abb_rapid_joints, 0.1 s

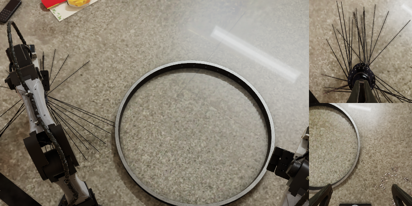R joints -14 78 99 -84 -7 -11, 277 -277 306, 46 1 -89, -2 -100 -2, 93. L joints 48 98 86 -50 1 18, 287 542 177, 33 35 -88, 52 -84 -14, 9. Camera -146 -59 1276, 42 17 -89, 38 -93 0
T_ROB_R: MoveAbsJ [-13.8,77.7,99.1,-84.4,-6.9,-10.9], vmax, fine, tool0;
T_ROB_R: g_MoveTo 93.2;
T_ROB_L: MoveAbsJ [47.6,97.5,86.0,-49.5,0.6,17.7], vmax, fine, tool0;
T_ROB_L: g_MoveTo 8.7;

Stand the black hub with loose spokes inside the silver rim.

T_ROB_L: MoveAbsJ [47.7,99.3,100.8,-60.0,0.4,17.9], vmax, fine, tool0;
T_ROB_L: g_MoveTo 0.6;
